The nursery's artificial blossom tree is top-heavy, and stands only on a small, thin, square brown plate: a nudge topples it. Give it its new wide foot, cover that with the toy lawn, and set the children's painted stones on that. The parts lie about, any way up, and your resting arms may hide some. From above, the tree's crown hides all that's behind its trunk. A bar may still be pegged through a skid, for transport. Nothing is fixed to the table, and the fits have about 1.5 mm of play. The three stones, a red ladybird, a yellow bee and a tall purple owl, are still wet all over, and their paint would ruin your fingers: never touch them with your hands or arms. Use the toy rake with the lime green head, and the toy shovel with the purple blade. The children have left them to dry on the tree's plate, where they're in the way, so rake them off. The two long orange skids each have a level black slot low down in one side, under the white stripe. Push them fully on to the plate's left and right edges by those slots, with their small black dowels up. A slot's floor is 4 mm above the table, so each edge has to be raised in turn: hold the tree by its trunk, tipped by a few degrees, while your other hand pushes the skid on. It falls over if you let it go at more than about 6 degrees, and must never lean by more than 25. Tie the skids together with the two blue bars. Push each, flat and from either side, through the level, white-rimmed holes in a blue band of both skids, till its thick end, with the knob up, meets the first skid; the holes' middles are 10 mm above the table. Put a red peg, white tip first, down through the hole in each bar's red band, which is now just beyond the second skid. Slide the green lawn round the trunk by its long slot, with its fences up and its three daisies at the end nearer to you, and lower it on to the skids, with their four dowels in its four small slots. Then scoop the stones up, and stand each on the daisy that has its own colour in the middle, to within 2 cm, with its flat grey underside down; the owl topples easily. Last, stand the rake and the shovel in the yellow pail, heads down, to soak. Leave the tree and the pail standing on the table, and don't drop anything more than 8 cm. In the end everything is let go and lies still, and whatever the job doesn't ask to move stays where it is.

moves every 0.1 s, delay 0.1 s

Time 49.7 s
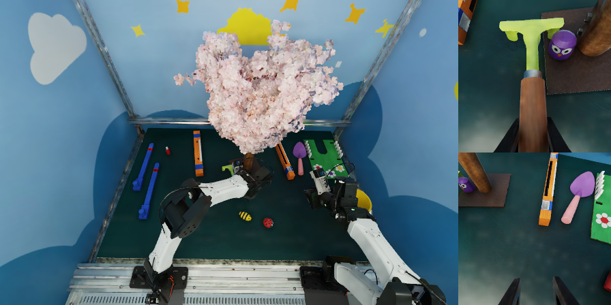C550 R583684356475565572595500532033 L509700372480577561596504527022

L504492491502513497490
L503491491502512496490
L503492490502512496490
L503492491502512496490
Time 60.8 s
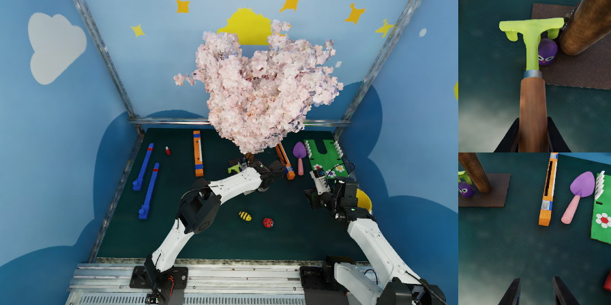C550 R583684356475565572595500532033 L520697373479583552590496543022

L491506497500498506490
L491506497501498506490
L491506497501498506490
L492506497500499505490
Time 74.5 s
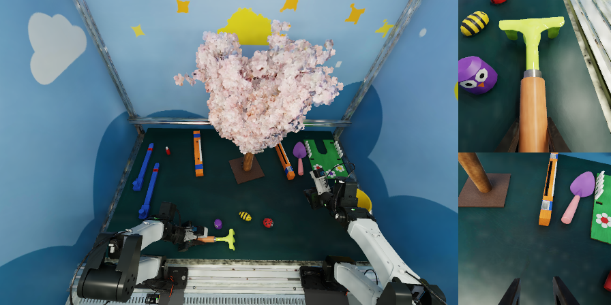C550 R583684356475565572595500532033 L478711314582558501498505400022

L502501488495500497490
L502501488494500497490
L501501490495500498490
L500500493496500499490
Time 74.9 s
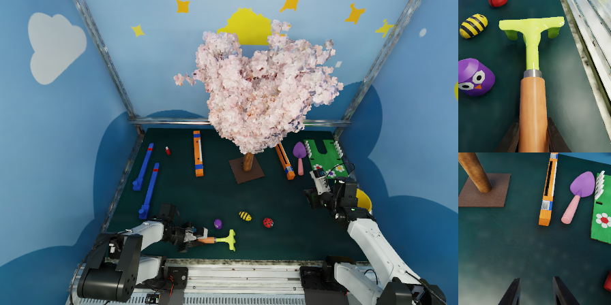C550 R583684356475565572595500532033 L478711313583556500498504400022

L500500494496500500490
L500500495
L500500498
hold
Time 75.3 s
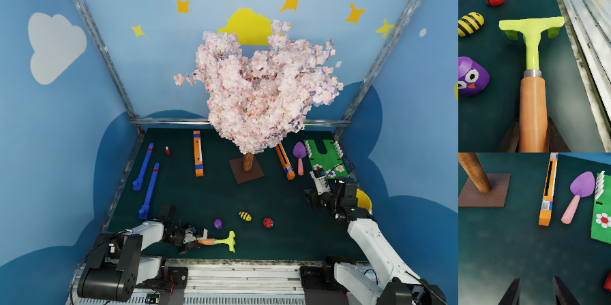C550 R583684356475565572595500532033 L478711312583556499498501400022

hold
L500500501500500500526
L500500501500500500526
L500500501501500500522
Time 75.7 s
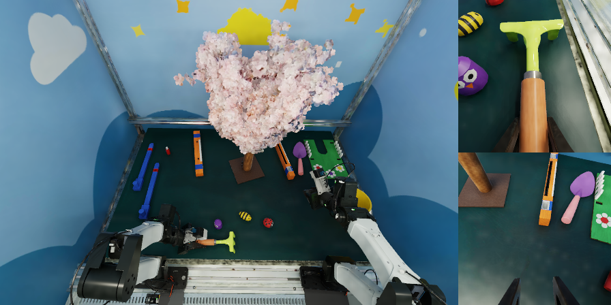C550 R583684356475565572595500532033 L478711311583556498498500400036

hold
hold
hold
hold
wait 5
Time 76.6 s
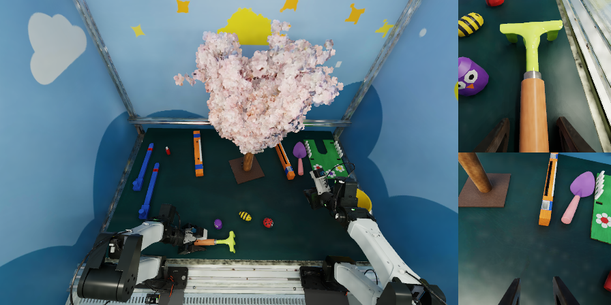C550 R583684356475565572595500532033 L478711312583556499498501400047

hold
hold
L495486499
L491472499
L487457511499495500500
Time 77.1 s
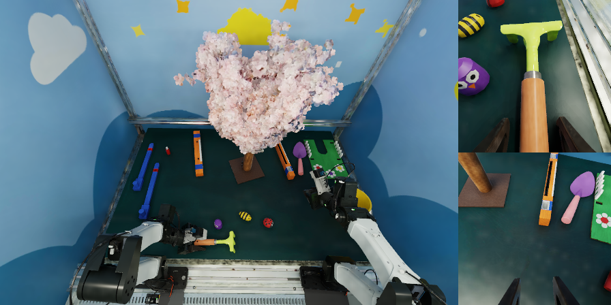C550 R583684356475565572595500532033 L478710312583556500498502400047

L486450517496492500500
L489459521493488500500
L493468524491485500500
L496478524491484500500
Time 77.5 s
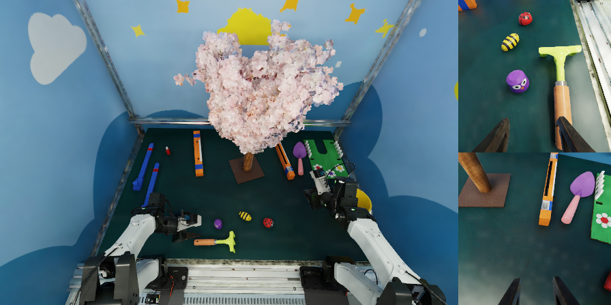C550 R583684356475565572595500532033 L474696321582556510508507401047

L495480532492481500500
L493480540494479501500
L493481541497480502500
L492481546498479502515
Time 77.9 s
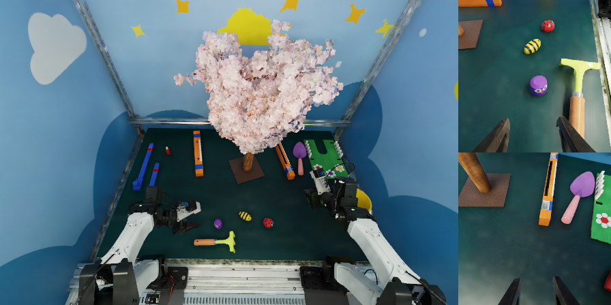C550 R583684356475565572595500532033 L473690329581556520525500403047

L493482548499478502515
L493484545499480502508
L493484549500478502500
L492485553500477502500
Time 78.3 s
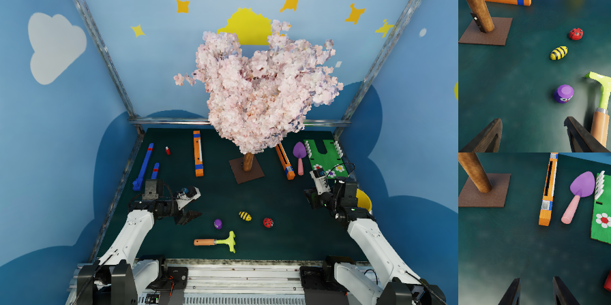C550 R583684356475565572595500532033 L471686340575557533542497409062

L492486549501479502500
L491486552502477502500
L490486555502476502500
L492487550503479502500
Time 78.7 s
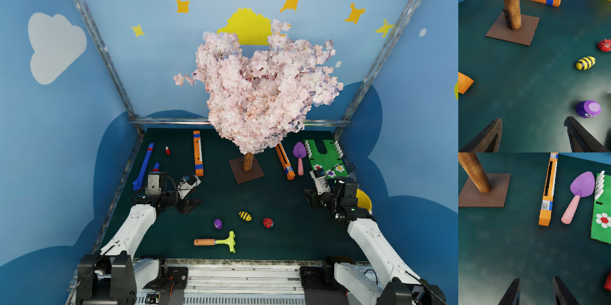C550 R583684356475565572595500532033 L470685351567560544558494418062

L491486554504477502500
L490487556504475502500
L491486551505478502500
L490487553505477502500
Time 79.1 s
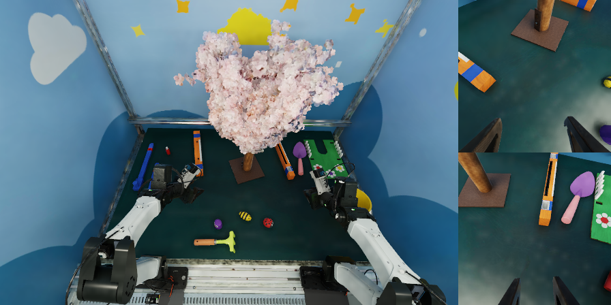C550 R583684356475565572595500532033 L469685363557562553572494431062

L489488555505475502500
L491488551505478502500
L490490553506477502500
L488490555506475501500
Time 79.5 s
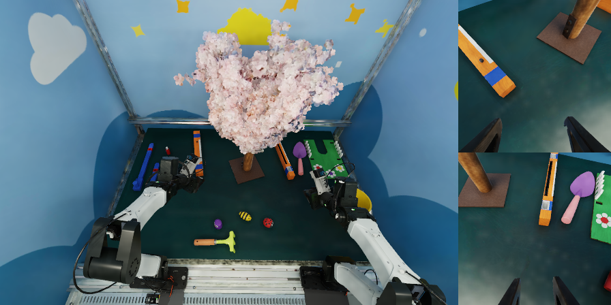C550 R583684356475565572595500532033 L468686374545565562583494445062

L490490550506477501500
L490492551506476501500
L489493553506475501500
L490493549506478501500
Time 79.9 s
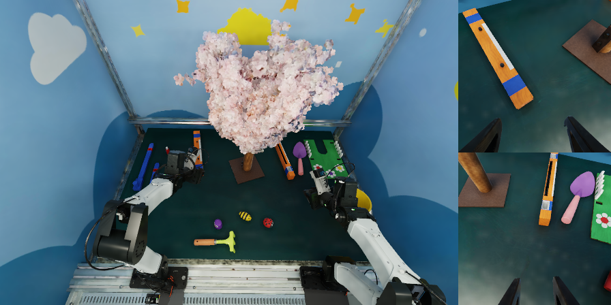C550 R583684356475565572595500532033 L466688386532566568592495461062

L490496550506477501500
L489498550506476502500
L491498548507477501500
L490500546506477501500
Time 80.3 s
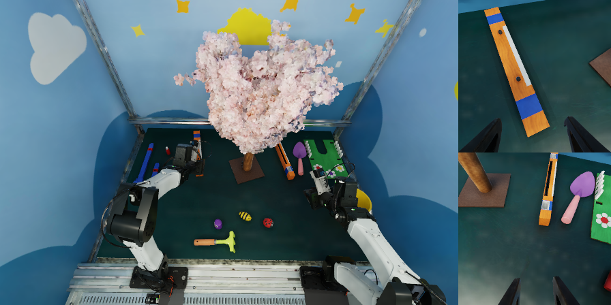C550 R583684356475565572595500532033 L465692398518567572598497479062

L490500541506478501500
L491498540506480501500
L492499534506482502500
L493497525506486502500
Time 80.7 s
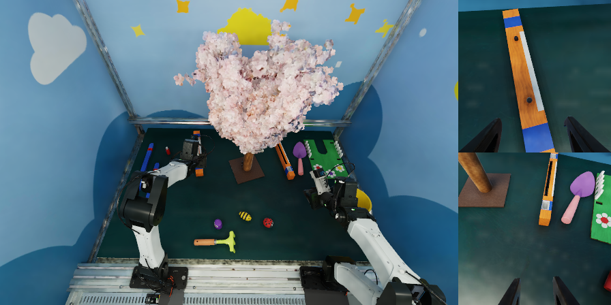C550 R583684356475565572595500532033 L463695409505567574600498495062

L494497521505488502500
L495496520505489501500
L496495521505490501500
L497497519504490502500
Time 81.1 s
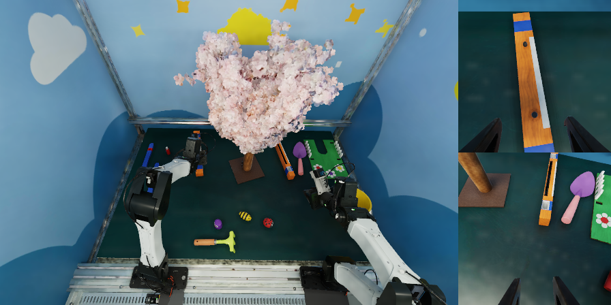C550 R583684356475565572595500532033 L462696413499566575600498503062

L497499517503491502500
L497499516503491502500
L496500515503491502500
L497499513503492502500
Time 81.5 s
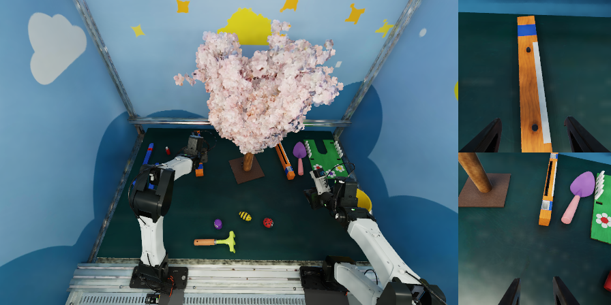C550 R583684356475565572595500532033 L462697417495566575600498508062

L497498511503494502500
L498496508503495502500
L498495508503495502500
L499495508504495502500
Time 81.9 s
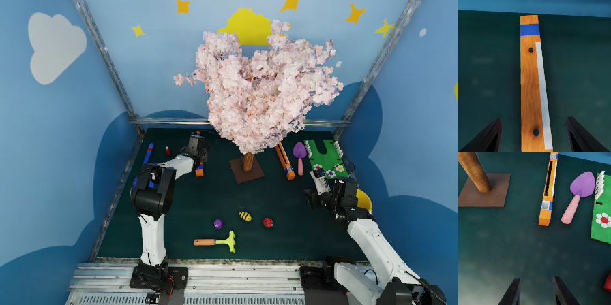C550 R583684356475565572595500532033 L461698418493567574599498510062

L499495508504496502500
L499496507503497501500
L499496506503498501500
L499496505503498500500
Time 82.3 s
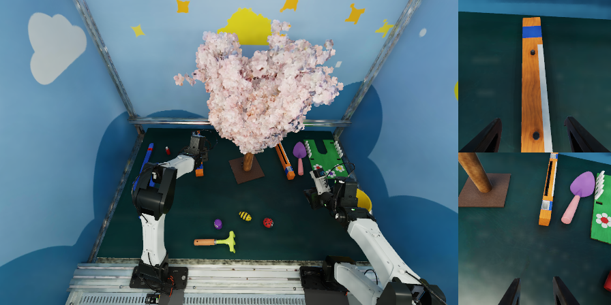C550 R583684356475565572595500532033 L461698419490566575599500513062

L500497503
hold
hold
hold
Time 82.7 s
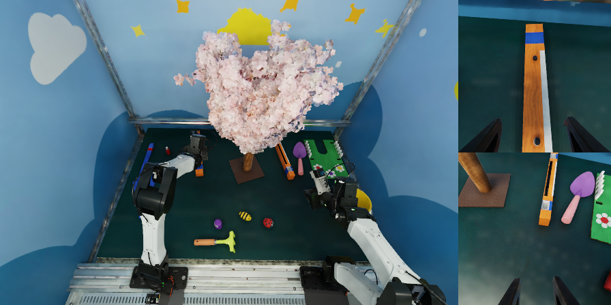C550 R583684356475565572595500532033 L461697420489564576599500515062

hold
hold
L500510503
L499517506
L499517506
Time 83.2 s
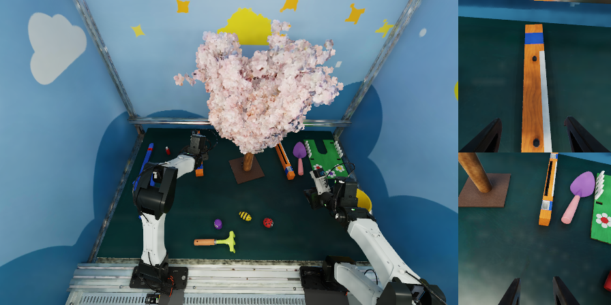C550 R583684356475565572595500532033 L461698420489563576599499515062

L498515508
L498509510
L497506511
L497505509
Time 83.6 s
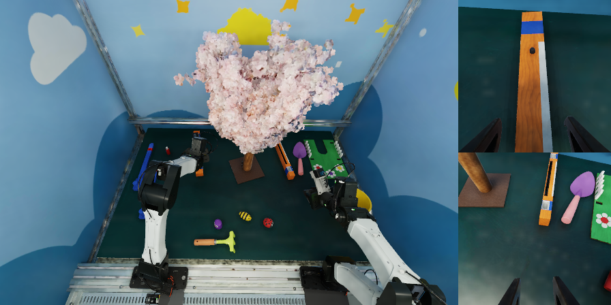C550 R583684356475565572595500532033 L461704422489564576599500515062

L497505507
L497504507
L497504508
L497505508
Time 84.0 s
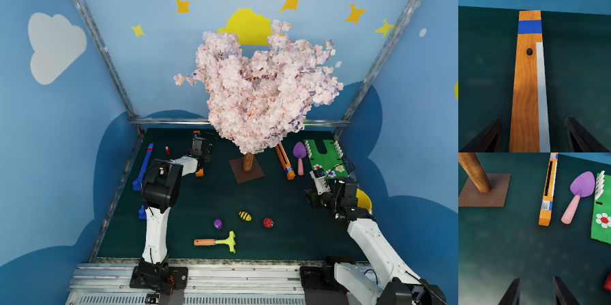C550 R583684356475565572595500532033 L462706424489564576599500515062

L496506508
L496504505
L495502503
L495500502
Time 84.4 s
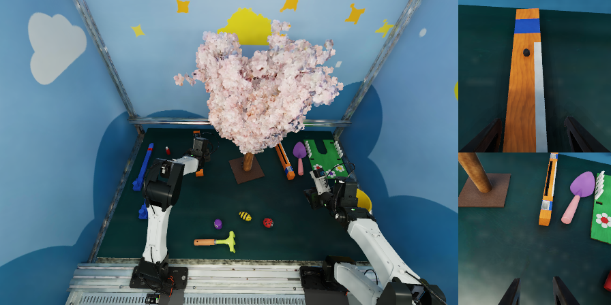C550 R583684356475565572595500532033 L462708426489564576599500515062

L495499502
L495499502
L495499501
L497500501499501500460
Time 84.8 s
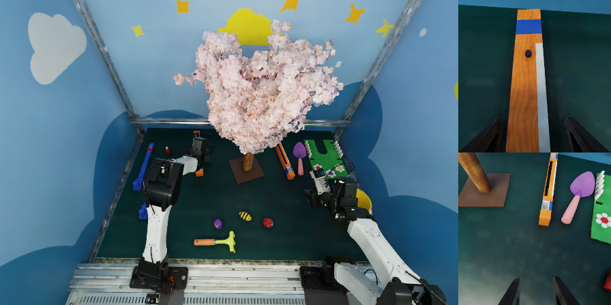C550 R583684356475565572595500532033 L461708426489564576599499515062

L500500500499501500460
L501500499500500500460
L501500499500500500465
L501500499500500500465
